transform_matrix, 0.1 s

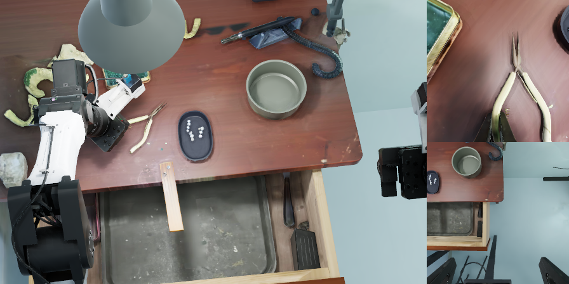R 275 -279 309, 46 1 -89, 0 -100 -2, 95. L 519 171 15, 29 -38 -88, -78 -62 1, 10. Camera 3 42 1119, 38 -4 -92, -11 -99 0
right matrix: 0.890 -0.004 0.455 0.275 -0.012 -1.000 0.015 -0.279 0.455 -0.018 -0.890 0.309; gripper: 0.095
left matrix: 0.551 -0.783 0.290 0.519 -0.686 -0.622 -0.378 0.171 0.476 0.009 -0.880 0.015; gripper: 0.010

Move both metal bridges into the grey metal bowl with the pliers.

right matrix: 0.896 -0.024 0.443 0.280 -0.061 -0.996 0.069 -0.264 0.440 -0.089 -0.894 0.302; gripper: 0.093
left matrix: 0.559 -0.775 0.294 0.518 -0.684 -0.632 -0.365 0.172 0.468 0.003 -0.884 0.034; gripper: 0.000
